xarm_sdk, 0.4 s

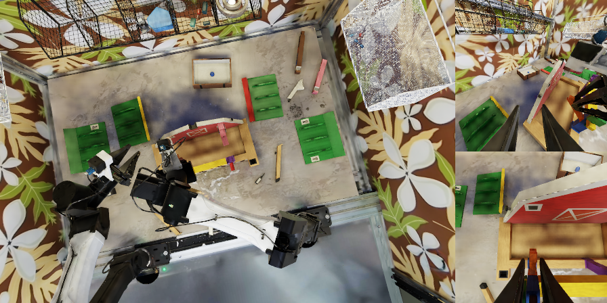R 304 77 160, 53 3 -85, 6 -100 0, 21. L 360 194 208, 66 -74 -17, -74 -67 7, 34. Camera 248 -70 867, 8 -2 -100, -21 -98 0
right.set_servo_cartesian([303.7, 77.1, 160.2, -180.0, -31.8, 3.5])
right.set_gripper_position(190)
left.set_servo_cartesian([360.4, 193.7, 208.1, 158.7, -79.4, -26.7])
left.set_gripper_position(312)

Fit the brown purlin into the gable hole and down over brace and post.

right.set_servo_cartesian([293.8, 45.2, 203.9, -181.0, -34.2, 0.6])
left.set_servo_cartesian([360.5, 193.9, 207.8, 158.7, -79.4, -26.6])
left.set_gripper_position(314)
